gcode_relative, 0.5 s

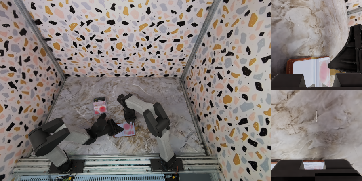R 256 -82 27, 0 -6 -100, 12 -99 6, 9. L 213 -17 21, 51 -70 -50, 6 -54 84, 14. Camera -123 -90 870, 64 -3 -77, -2 -100 2

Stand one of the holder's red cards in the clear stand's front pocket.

T1 G91 G1 X0.0 Y0.0 Z0.0 A0.0 B0.0 C0.0 S8.5
T2 G91 G1 X0.1 Y-0.2 Z0.1 A0.1 B0.0 C-0.1 S14.0
